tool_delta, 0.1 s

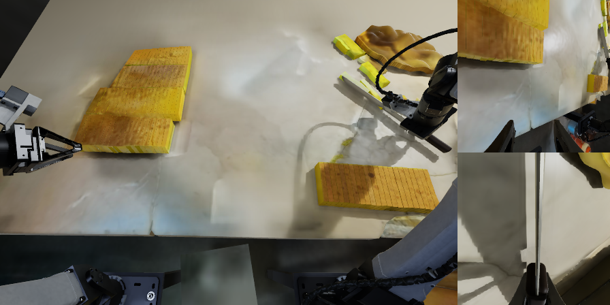R 535 533 332, 47 88 8, 71 -43 56, 16. L -318 381 196, 56 74 38, 79 -61 1, 42. Camera 557, -1 89 45, 100 1 0

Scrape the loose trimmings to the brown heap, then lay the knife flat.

R501534515492509484484 L500500500500500500501
